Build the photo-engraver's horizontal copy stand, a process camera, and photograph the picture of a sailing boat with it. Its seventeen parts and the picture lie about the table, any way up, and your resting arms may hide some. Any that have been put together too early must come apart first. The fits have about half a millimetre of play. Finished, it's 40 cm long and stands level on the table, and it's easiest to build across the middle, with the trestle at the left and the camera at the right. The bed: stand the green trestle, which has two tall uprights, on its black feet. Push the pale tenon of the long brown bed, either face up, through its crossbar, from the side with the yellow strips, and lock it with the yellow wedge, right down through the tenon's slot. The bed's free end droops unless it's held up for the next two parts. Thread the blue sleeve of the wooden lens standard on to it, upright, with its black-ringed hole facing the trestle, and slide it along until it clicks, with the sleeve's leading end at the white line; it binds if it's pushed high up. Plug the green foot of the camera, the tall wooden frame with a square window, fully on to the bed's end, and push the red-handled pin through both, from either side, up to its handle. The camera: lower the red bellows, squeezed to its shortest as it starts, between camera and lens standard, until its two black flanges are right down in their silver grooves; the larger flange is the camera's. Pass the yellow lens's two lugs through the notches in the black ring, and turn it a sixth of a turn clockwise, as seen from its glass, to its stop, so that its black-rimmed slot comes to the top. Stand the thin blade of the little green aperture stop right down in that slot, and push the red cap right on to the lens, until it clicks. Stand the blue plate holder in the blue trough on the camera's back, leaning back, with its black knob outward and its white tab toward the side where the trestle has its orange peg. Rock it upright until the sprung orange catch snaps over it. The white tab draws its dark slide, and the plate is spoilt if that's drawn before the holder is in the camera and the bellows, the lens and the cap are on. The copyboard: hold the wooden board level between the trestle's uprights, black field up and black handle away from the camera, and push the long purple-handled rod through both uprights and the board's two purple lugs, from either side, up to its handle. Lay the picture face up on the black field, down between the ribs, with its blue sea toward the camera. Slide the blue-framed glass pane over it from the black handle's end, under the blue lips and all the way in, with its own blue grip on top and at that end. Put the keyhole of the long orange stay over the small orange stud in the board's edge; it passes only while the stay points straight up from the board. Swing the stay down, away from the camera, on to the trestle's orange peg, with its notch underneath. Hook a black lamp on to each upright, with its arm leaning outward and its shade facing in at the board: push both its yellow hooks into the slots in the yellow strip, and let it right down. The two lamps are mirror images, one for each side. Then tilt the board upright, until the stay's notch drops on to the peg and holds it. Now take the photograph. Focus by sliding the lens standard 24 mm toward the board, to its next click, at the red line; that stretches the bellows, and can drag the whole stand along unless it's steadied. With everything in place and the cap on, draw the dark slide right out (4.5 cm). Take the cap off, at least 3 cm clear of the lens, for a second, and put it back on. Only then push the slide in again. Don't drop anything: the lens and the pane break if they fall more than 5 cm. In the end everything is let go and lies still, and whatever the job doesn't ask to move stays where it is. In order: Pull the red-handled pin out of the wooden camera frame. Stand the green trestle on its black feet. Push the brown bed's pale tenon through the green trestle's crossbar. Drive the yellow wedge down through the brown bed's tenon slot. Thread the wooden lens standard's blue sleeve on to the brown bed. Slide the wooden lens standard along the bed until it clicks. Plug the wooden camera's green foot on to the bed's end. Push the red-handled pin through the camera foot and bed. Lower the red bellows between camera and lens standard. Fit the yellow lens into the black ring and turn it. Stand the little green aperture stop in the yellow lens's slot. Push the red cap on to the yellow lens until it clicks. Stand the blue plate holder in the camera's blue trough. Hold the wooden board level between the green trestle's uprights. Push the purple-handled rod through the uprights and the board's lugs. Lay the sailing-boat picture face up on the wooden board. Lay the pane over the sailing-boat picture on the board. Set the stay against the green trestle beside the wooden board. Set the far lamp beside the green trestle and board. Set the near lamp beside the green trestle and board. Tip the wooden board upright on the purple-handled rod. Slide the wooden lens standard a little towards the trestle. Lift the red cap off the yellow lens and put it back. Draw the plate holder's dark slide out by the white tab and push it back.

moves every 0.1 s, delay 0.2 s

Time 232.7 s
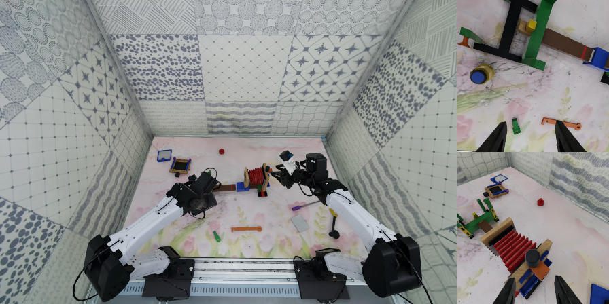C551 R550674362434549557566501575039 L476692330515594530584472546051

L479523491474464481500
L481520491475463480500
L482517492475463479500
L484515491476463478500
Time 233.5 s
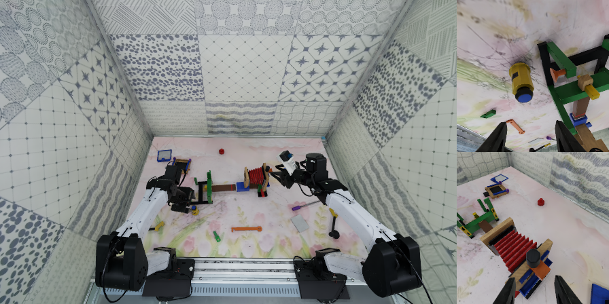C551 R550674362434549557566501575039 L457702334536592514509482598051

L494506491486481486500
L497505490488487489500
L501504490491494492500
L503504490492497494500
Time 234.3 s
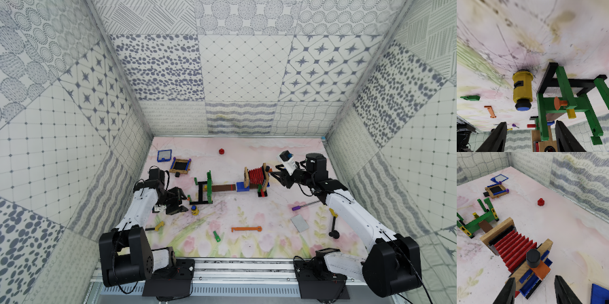C551 R550674362434549557566501575039 L452703334546588516479493598051

L504504490493500497500
L503502492495501498500
L502501494497500499500
L501500497
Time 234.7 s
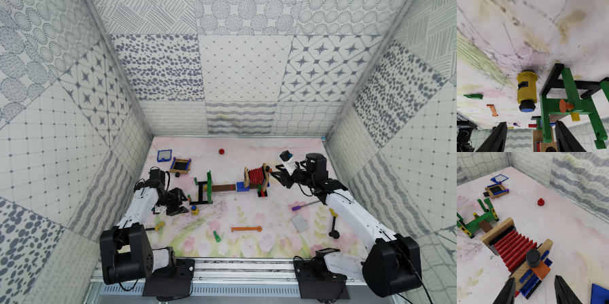C551 R550674362434549557566501575039 L453704333548587512479498598051

hold
hold
hold
hold
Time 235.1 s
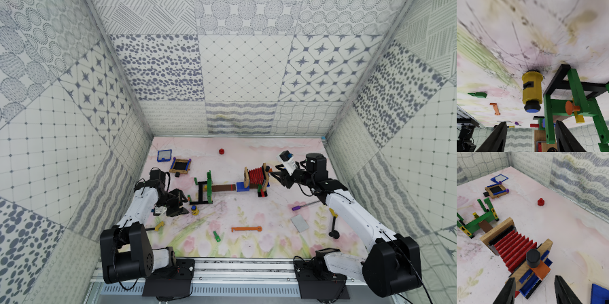C551 R550674362434549557566501575039 L453704332548587511479500598051

R495502506
R490504510502500500500
R491503511
R492499512503501500500
R493497512503502501500
R492498511503502501500
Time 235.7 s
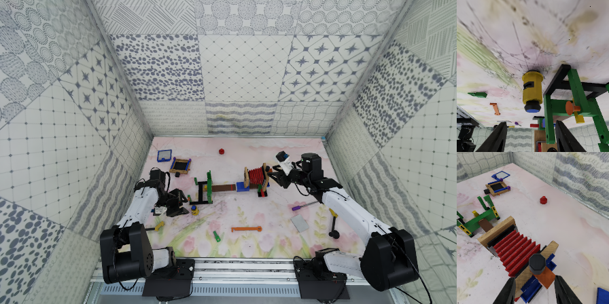C551 R548677364434551556565501576039 L453704332548587510479500598051

R494497510503502501500
R496497509
R496498508502501501500
R495500507
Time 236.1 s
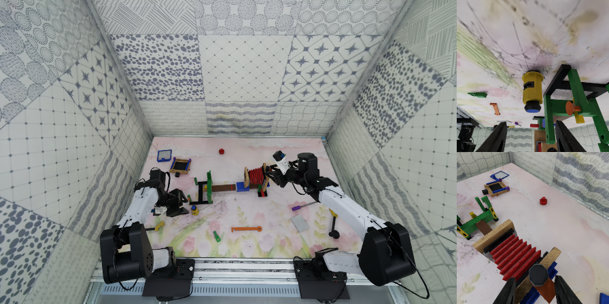C551 R545679366434550556565500576039 L453704332548587510479500598051

R494501507500500501500
R496498506
R498496505
R499496503
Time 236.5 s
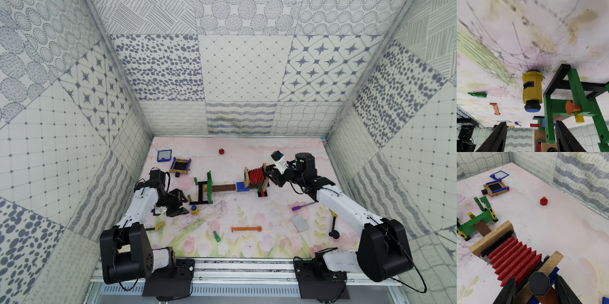C551 R544680367434551556565501576039 L453704332548587511479500598051

R500496503
R499496503
R500496503
R500496502
R500497502
R500498501
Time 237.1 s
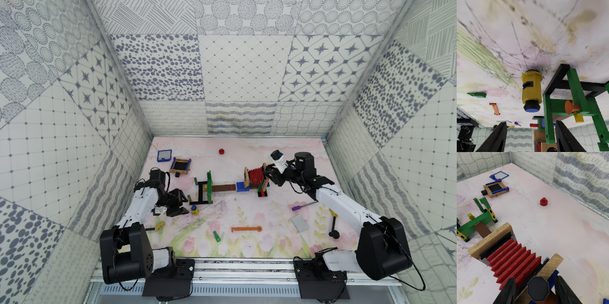C551 R543680367434550556565501576039 L453704332548587511479499598051

R500498501
hold
R500499501501500500461
R500499500501500500461
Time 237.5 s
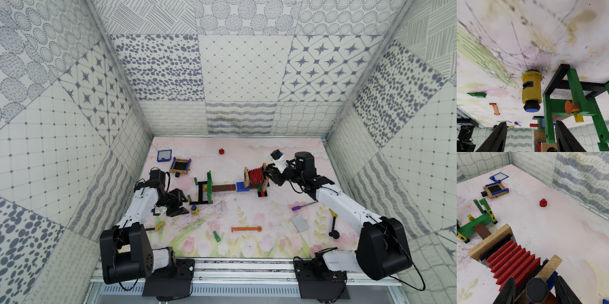C551 R543679368434550556565501576039 L453704332548587511479499598051

R500499500501500500483
R499499499500500500484
R500499499500500500484
R500499499500500500484
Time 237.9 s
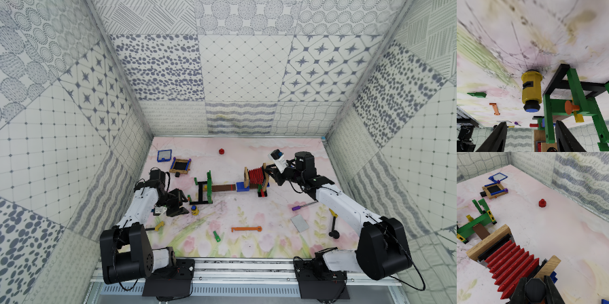C551 R544679368434550557566500576017 L453704332548587511479499598051

R500499499
R500500499
R500500499
R500499499
R500498499
R500497500
R500497498
R500497497
R500498494499501500490
R500499491498502500490
R501500487498503500490
R502500484498504501490
R502500482498505501490
R501500482498506501490
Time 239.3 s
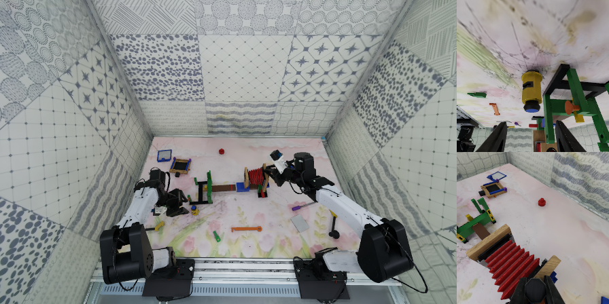C551 R543679366436551558567500574017 L453704332548587511479499598051

R501500483498506501490
R501500484499505501490
R502500487499504501490
R502500489499504501490
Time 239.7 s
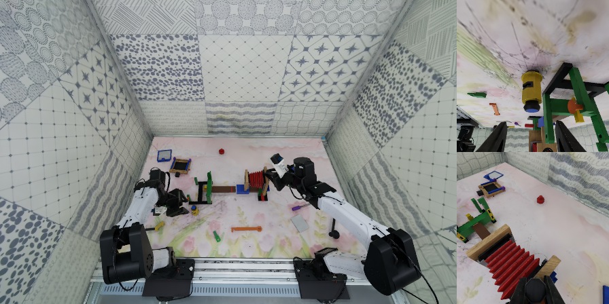C551 R543679361440551561571500570017 L453704332548587511479499598051

R502500489499504501490
R502500490500503501490
R502500491500503501490
R502500495
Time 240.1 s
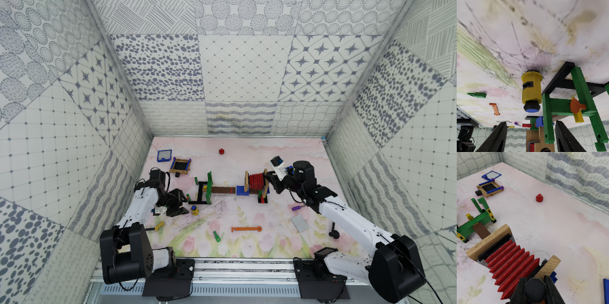C551 R543679359442551563574500568017 L453704332548587511479499598051

R502500497
R502500499501501501490
R502501499
R502501499
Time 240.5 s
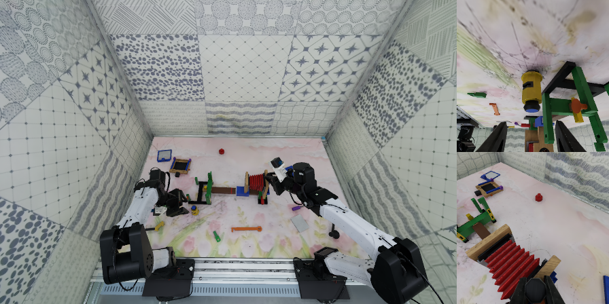C551 R543679358442551564574500567017 L453704332548587511479499598051

hold
hold
hold
hold
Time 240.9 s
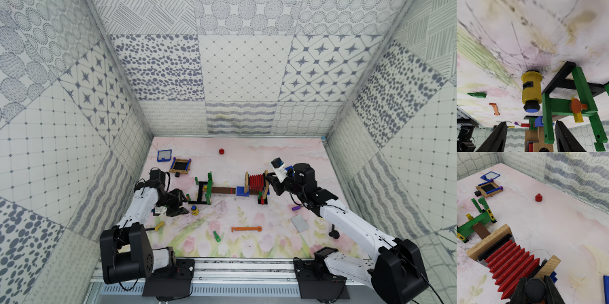C551 R544679358442550564574500567017 L453704332548587511479499598051

hold
hold
hold
R501501501 L498494499500501499500
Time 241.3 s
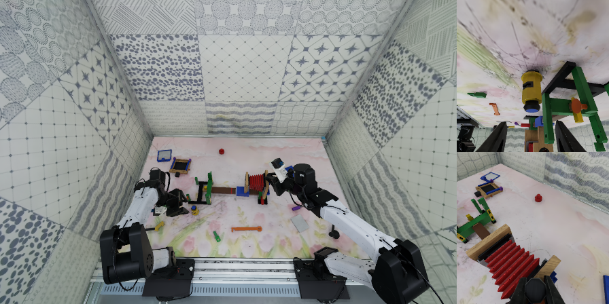C551 R544679358443550565575500566017 L453704332548587511479499598051

R500502501 L497490498500502498500
R500503500 L497487497
R499503500 L497490502504499492500
R500503500 L498494504507497487500
R499502501 L500497504506497488500
R500503501 L503501502504498491488
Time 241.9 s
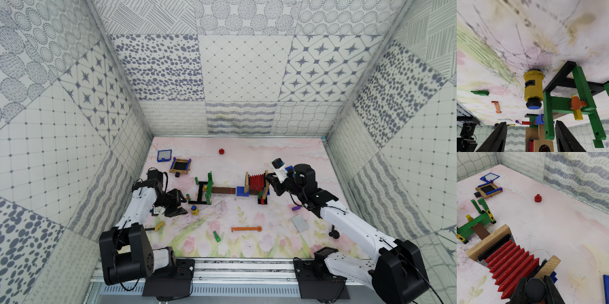C551 R544679358443550565575500566017 L451703332551585513477499597051

R499503500 L504501502503499493488
R499503501 L502504501502498494494
R499503500 L500503501502498496500
R500502501 L501501502502499497500
